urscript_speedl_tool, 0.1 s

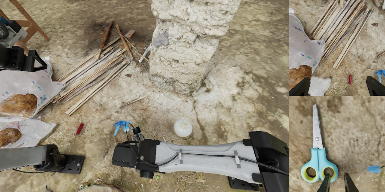R -19 601 79, -6 98 19, 93 -1 36, 25. L -410 313 336, 5 87 50, 100 0 -10, 92. Camera 622, -3 84 54, 100 4 0

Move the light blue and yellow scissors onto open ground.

speedl(in_tool([-0.009, 0.001, 0.035, 0.00, 0.00, 0.00]), a=5) # right
rq_move(188) # right
speedl(in_tool([0.000, 0.000, 0.000, 0.00, 0.00, 0.00]), a=5) # left
rq_move(0) # left
